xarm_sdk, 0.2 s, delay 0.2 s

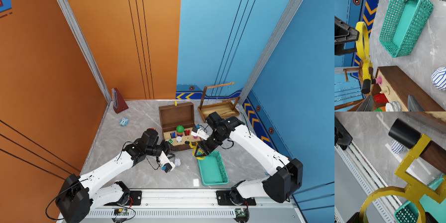R 179 -107 187, -18 52 -84, 60 -62 -51, 71. L 182 22 179, 10 -86 -50, -35 44 -83, 41. Camera -127 59 879, 65 1 -76, 0 -100 -1
right.set_servo_cartesian([179.0, -107.4, 186.8, -148.8, -11.5, 37.2])
right.set_gripper_position(642)
left.set_servo_cartesian([181.7, 22.3, 178.9, -121.1, -14.8, -164.5])
left.set_gripper_position(372)

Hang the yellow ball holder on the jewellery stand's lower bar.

right.set_servo_cartesian([128.9, -84.8, 156.3, -144.9, -22.9, 47.7])
right.set_gripper_position(272)
left.set_servo_cartesian([181.1, 21.4, 181.8, -120.9, -13.7, -164.6])
left.set_gripper_position(362)
